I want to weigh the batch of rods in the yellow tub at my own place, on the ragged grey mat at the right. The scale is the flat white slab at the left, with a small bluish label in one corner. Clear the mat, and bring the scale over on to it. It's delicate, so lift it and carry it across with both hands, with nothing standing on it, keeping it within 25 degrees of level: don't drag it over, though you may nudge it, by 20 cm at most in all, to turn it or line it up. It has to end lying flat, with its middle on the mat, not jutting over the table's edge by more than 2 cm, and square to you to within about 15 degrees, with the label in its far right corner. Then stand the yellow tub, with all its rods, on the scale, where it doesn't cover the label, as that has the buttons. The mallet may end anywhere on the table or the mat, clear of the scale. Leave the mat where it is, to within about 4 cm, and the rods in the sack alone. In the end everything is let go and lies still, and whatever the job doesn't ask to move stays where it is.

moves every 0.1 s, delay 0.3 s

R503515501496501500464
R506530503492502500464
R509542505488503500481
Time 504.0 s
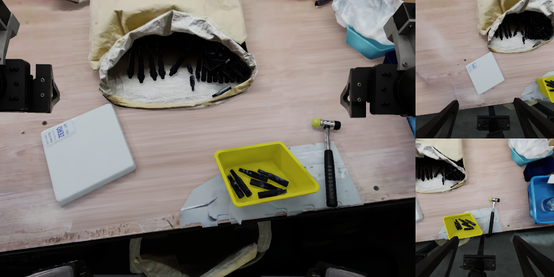C562 R569601324499587549600501500092 L431603326499589546600501501092

R508531506491503499500
R510530507492504499500
R511533506492504499500
R512542506490505499500
R511535506491504499500
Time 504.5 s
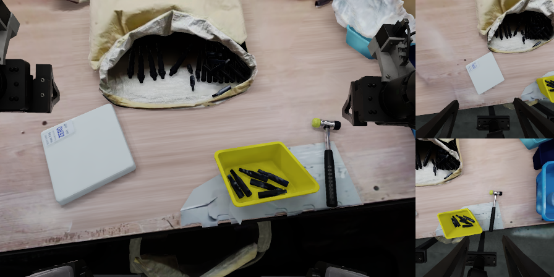C562 R570612325498592539600502499056 L431603326499589546600501501092

R512534506492505499500
R512535506492505499500
R513543504490505499500
R511535504491504499500
R511535504491504499500
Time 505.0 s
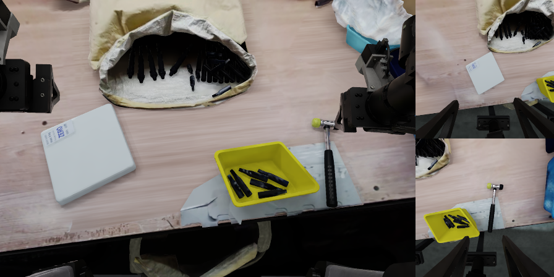C562 R572626326499596527600502496056 L431603326499589546600501501092

R511536504492505499500
R511542502490505500500
R510537500490505500500
R509531501492504499500
R508525501494504499500
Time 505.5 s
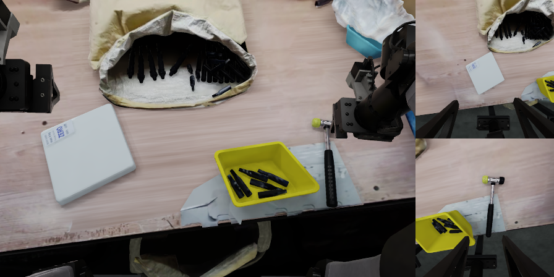C562 R575640328500599515600501493056 L431603326499589546600501501092

R507524499493503499500
R506523497493503500500
R506520496494503500500
R505517494494503500500
R505515494494503500500
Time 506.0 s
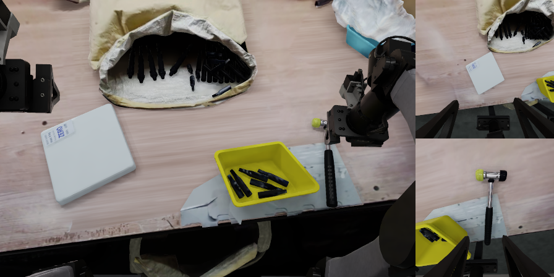C562 R577650330500600508600501490056 L431603326499589546600501501092

R504514494494502500500
R504515494494502500500
R504514493494502500500
R504512493494502500500
R503509492495502500500
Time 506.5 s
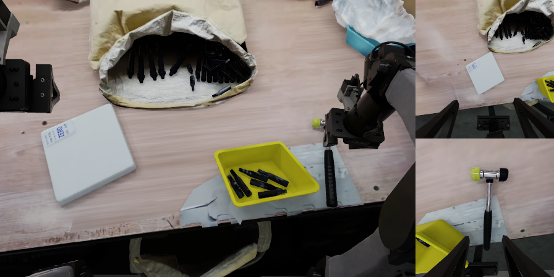C562 R578656331500600504599501489056 L431603326499589546600501501092

R502507492495502500500
R502506492496502499500
R502506491496502500500
R502506491495502500500
R501504492496502500500
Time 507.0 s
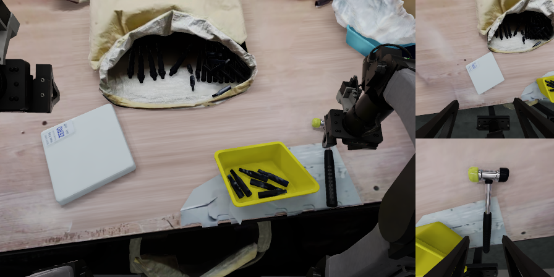C562 R579658331500600503599501489056 L431603326499589546600501501092

R501503494497501500500
R500501494
R499501495
R499500496
R499500497
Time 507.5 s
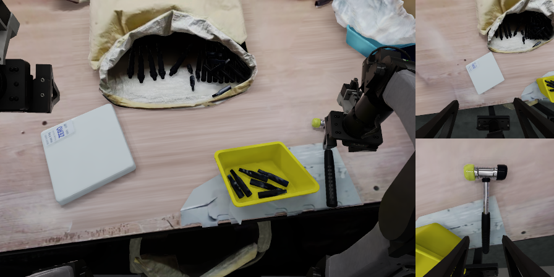C562 R580659331500600502599500487056 L431603326499589546600501501092

R499499497
R499499497
R499500497
hold
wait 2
R500513497
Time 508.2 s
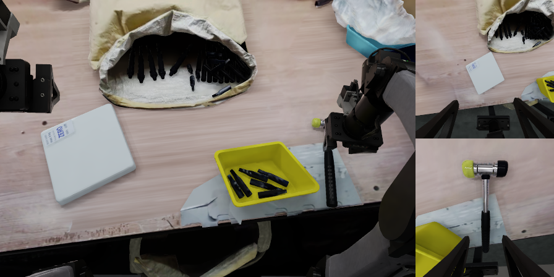C562 R580659330500600500599500487056 L431603326499589546600501501092

R501527495
R501537498
R504538509505500499500
R505531517507499498500
R506523519508499498500
R506512520508499497460
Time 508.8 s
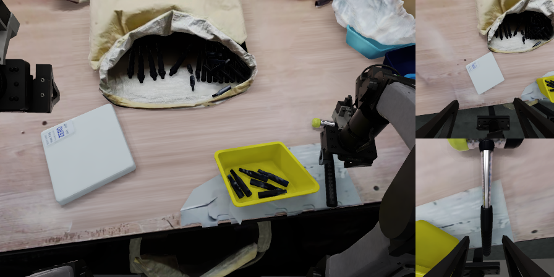C562 R578667324498600493599501486056 L431603326499589546600501501092

R505505518508499498460
R504502515506499498464
R503502514506499498476
R503502514506499498477
R503502514506499498477
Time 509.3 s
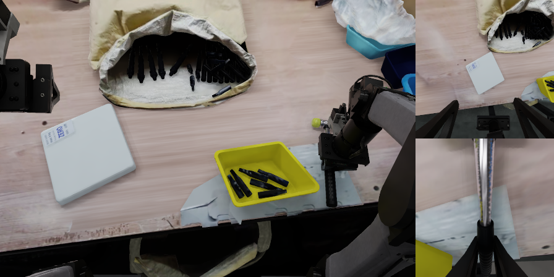C562 R579674325499600494599501486024 L431603326499589546600501501092

R503494513505499499490
R503486513505499499490
R503471512505499499490
R503456512505499499490
R503458511505499499490
R500466504503499499490
R498475497
R498478496
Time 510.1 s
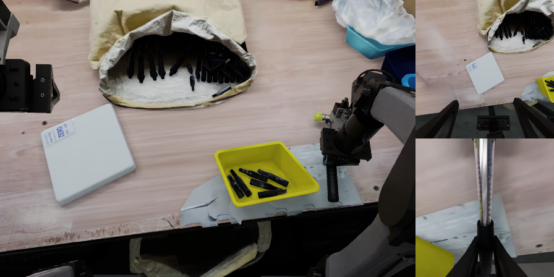C562 R580671328500600498599500486024 L431603326499589546600501501092

R499478498
R499478500
R499480501
R500486501
R500494500
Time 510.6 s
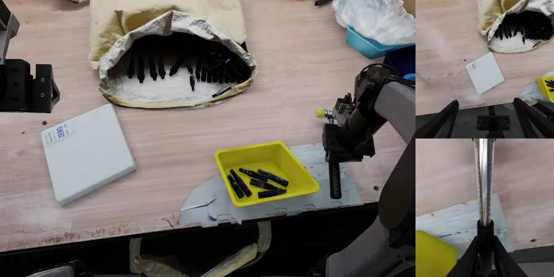C562 R580669328499600497599500486024 L431603326499589546600501501092

hold
hold
R500502501
R501502502
R501502502
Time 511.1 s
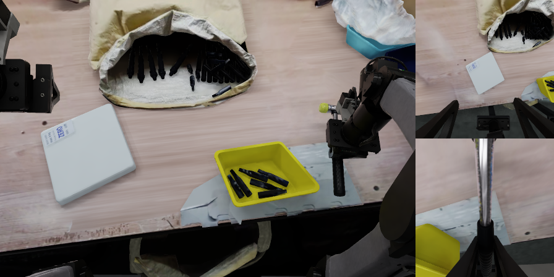C562 R580663328500600499599500486024 L431603326499589546600501501092

R501502502
R500502502
R500501502
R501502502
R501502501
R514501509501496500490
R527501516501492500490
R532502518500491500490
R535507515498489501490
R533510512497486501490
R532511512496485502490
R533516511496485502490
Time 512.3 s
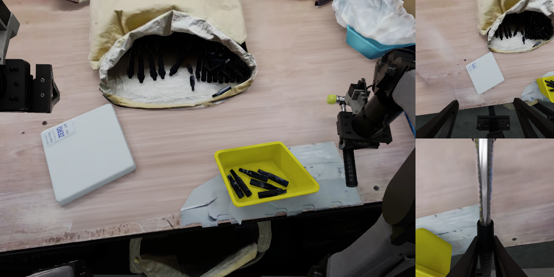C562 R588662334502600503600499492024 L431603326499589546600501501092

R532521511496485502490
R520518504496489502490
R509524499496492502490
R501528497497495502490
R500530498498497502490
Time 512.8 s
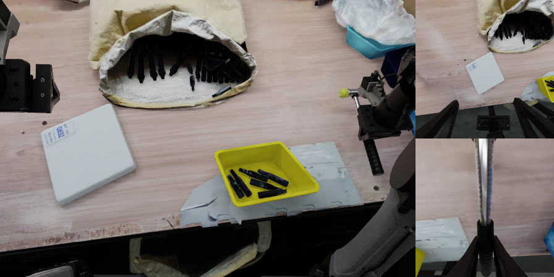C562 R603665341502600503600498507024 L431603326499589546600501501092

R499533497498499502490
R498528496498499502490
R498521496
R498516497499500502533
R498515496498500502533
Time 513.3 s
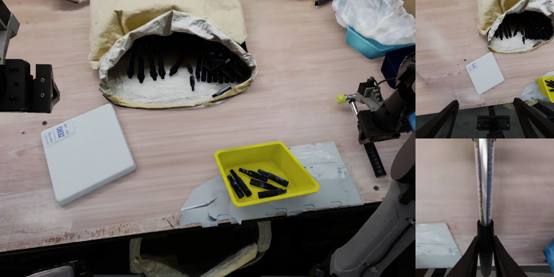C562 R605671342502600501599498513024 L431603326499589546600501501092

R497515495498501503526
R497514493497501503500
R497513493497501503500
R498508496
R498503499
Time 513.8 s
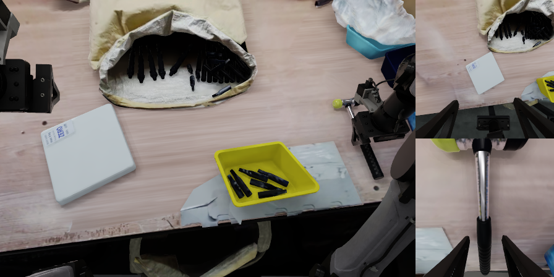C562 R605673342503600502599497513055 L431603326499589546600501501092

R498502499
R498500499
R498498499
R498485499
R498472499
R498453499
R499436500
R487429495501499500500
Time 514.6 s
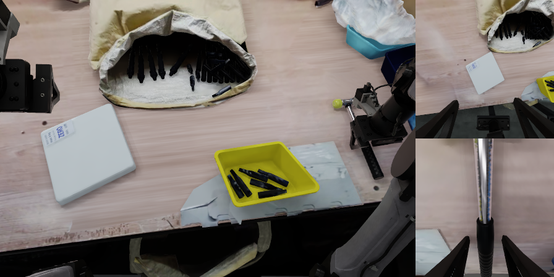C562 R605675341501600499599499513055 L431603326499589546600501501092

R474429486500499499500
R459442478499498499486
R451454478500497497486
R447468477500497496493
R462480479498500497500
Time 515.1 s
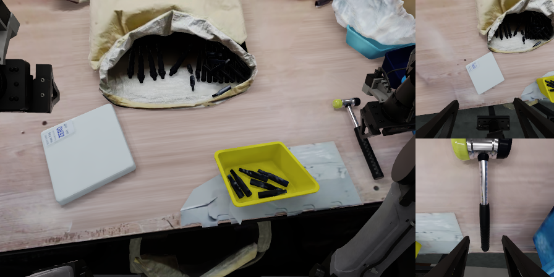C562 R604660341501600500599499513052 L431603326499589546600501501092

R467482481499501496500
R467481482501501495500
R459480478501500494500
R469477487503500494500
R471478488504501494500
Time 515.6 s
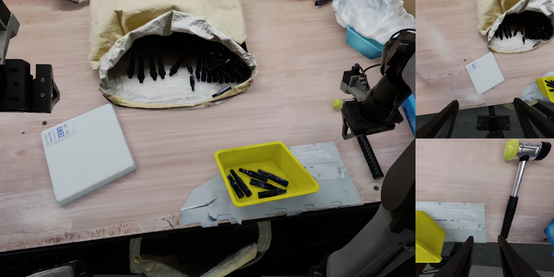C562 R587654336502600499598499518042 L431603326499589546600501501092

R470483485503502493500
R462484480503501493500
R471483487504501494500
R474483488505502494500
R472485486505502494500
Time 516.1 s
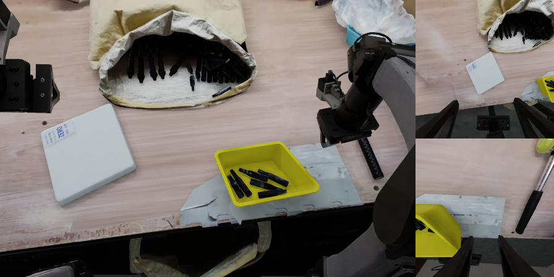C562 R572653330505600498597496522042 L431603326499589546600501501092

R464487482504501493500
R472485487505501494500
R475485488506502494500
R474487486505503494500
R466488482505501493500
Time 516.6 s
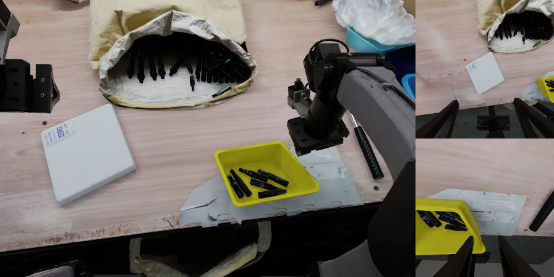C562 R557652325509600499596492527042 L431603326499589546600501501092

R474487486505501495500
R476488485505503495500
R475488484505503494500
R467488481505502494500
R476488484504502495500
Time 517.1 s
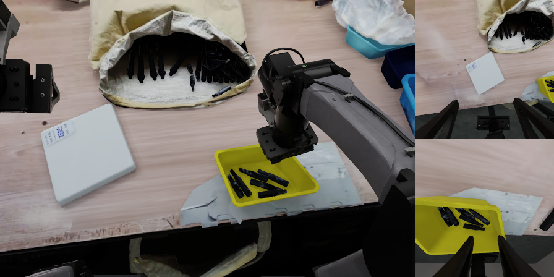C562 R544653322512599501595488530042 L431603326499589546600501501092

R479490484504503495500
R477491483503503494500
R471492482503501493500
R478492485502501493500
R483491490503503494500
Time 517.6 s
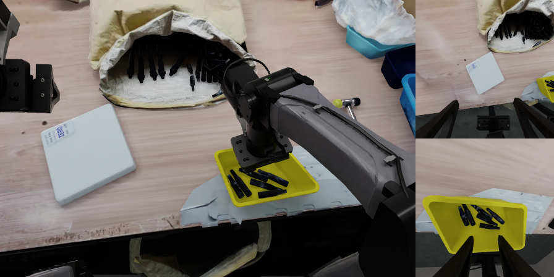C562 R531652317514599504594485531042 L431603326499589546600501501092

R487489493504504494500
R486488493504502495500
R487489493503501495500
R492488494503502495500
R494488495503502495500
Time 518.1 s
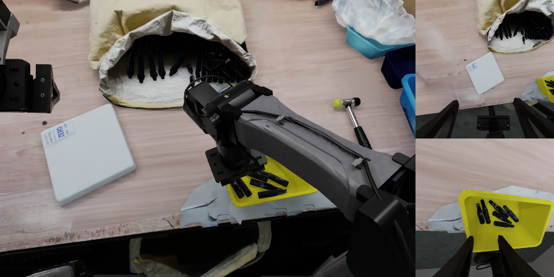C562 R520654312518598505593482532042 L431603326499589546600501501092

R496488496503501495500
R496488496503501495500
R496487496503501495500
R496487496503500495500
R499487497503500496500
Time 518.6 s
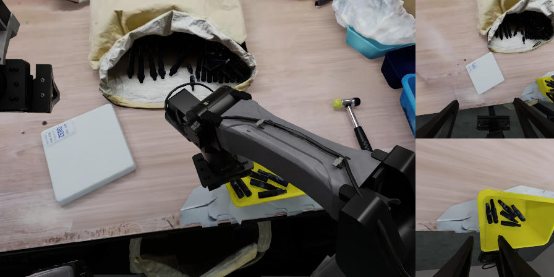C562 R515655310519598505593480532042 L431603326499589546600501501092

R502487497503500496500
R504487498503501496500
R504487498503501496500
R504487498502500496500
R504487498502500496500
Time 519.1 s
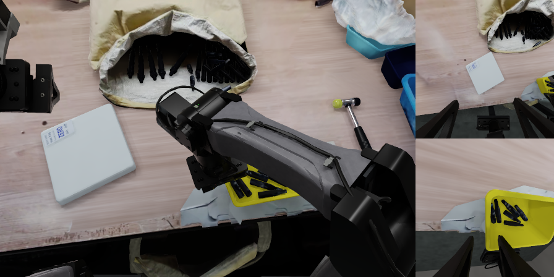C562 R513655310520598506592480532042 L431603326499589546600501501092

R503489499502500497500
R504493499
R503495499
R502496499
R500497500
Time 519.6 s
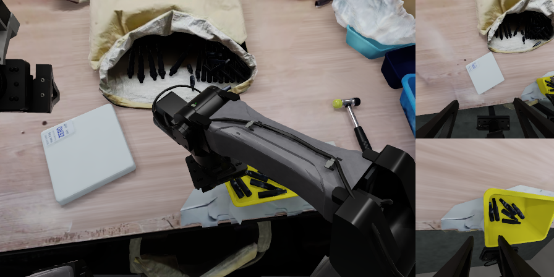C562 R513653309522597507592477532042 L431603326499589546600501501092

R499498500
R498498501
R498498501
R498498501
R499498501
R499498501
R499498500
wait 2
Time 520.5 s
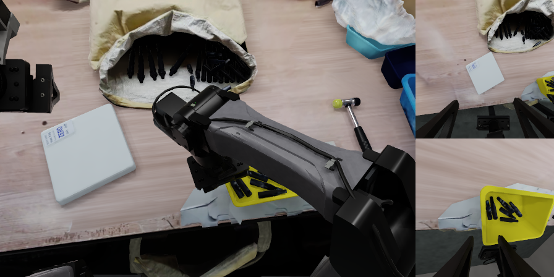C562 R514652309524597507592475531042 L431603326499589546600501501092

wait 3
R501512500500499500500
R503522500500498500500
R506533501
R507538503
R504529506
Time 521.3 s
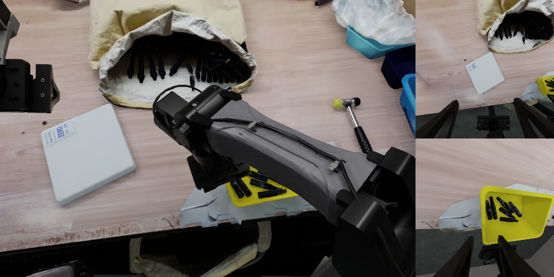C562 R514652309523597507592475531042 L431603326499589546600501501092

R502523508
R503521508
R505519506501500500460
R505516505500500500460
R504512505500500499481
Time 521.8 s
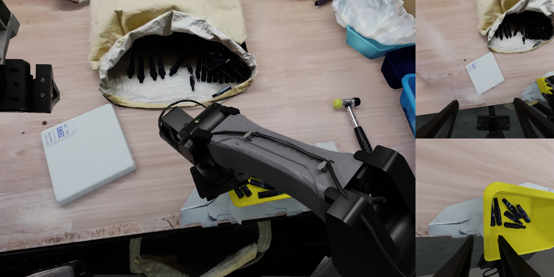C562 R515661308523597508591476533042 L431603326499589546600501501092

R504512504500500500492
R504512504500500500492
R504512504500500500492
R504505503
R504499503
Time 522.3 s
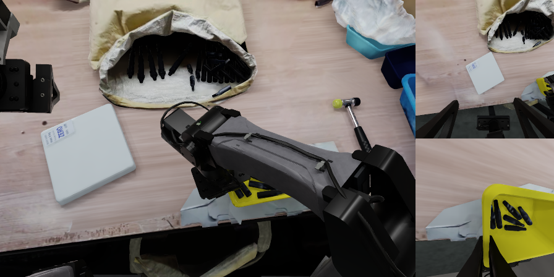C562 R515662308523597508591476533009 L431603326499589546600501501092

R504488503
R503478503
R502478503
R502480500
R505486496498499497492
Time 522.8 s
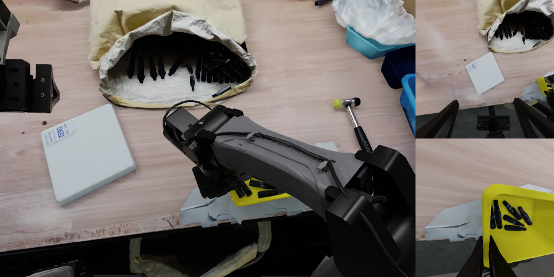C562 R516662309522597509591476533009 L431603326499589546600501501092

R507488495497499497492
R506488495498500497492
R506488496498500497492
R505491497
R505494496
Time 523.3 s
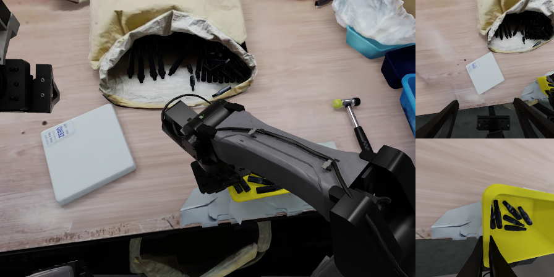C562 R515659310521597509592477533009 L431603326499589546600501501092

R505497497
R503498498
R501498500
R500499501
R500499502
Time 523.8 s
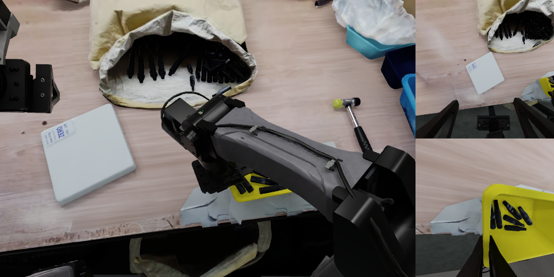C562 R516657309523597507591476533009 L431603326499589546600501501092

R500499502
R500499502
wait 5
R509500514501495500492 L495506503498495500490
R518500525501491500492 L491513506495490500490
R525500535501487501492 L486519508493486499495
R516501529502488501492 L488517507494488500500
